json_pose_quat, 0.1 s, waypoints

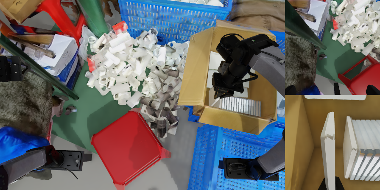R 268 -244 123, -30 11 -95, -17 -98 -6, 9. L 277 447 311, 50 0 -87, 2 -100 1, 92. Camera 46 27 794, 31 3 -95, 4 -100 -2
{"right": {"position": [0.268, -0.244, 0.123], "rotation": [0.042, -0.983, 0.081, 0.157], "gripper": 0.009}, "left": {"position": [0.277, 0.447, 0.311], "rotation": [0.002, 0.966, 0.009, 0.259], "gripper": 0.092}}

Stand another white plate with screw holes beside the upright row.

{"right": {"position": [0.266, -0.245, 0.123], "rotation": [0.036, -0.982, 0.082, 0.166], "gripper": 0.000}}
